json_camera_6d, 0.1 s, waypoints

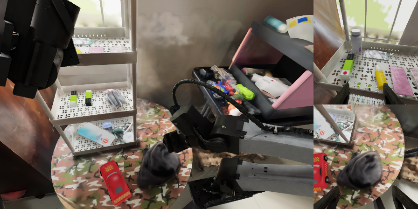R 67 126 574, -34 18 92, 89 -25 38, 80. L -238 -140 345, -40 -50 77, 92 -25 31, 51. Camera 745, 10 -69 -72
{"right": {"position": [0.067, 0.126, 0.574], "rotation": [-0.298, -0.951, 0.080, 0.893, -0.248, 0.376], "gripper": 0.080}, "left": {"position": [-0.238, -0.140, 0.345], "rotation": [-0.039, -0.829, -0.558, 0.918, -0.250, 0.308], "gripper": 0.051}}

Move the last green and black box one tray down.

{"right": {"position": [0.067, 0.126, 0.575], "rotation": [-0.305, -0.949, 0.082, 0.891, -0.254, 0.377], "gripper": 0.080}, "left": {"position": [-0.273, -0.152, 0.365], "rotation": [-0.137, -0.900, -0.415, 0.840, -0.327, 0.432], "gripper": 0.053}}
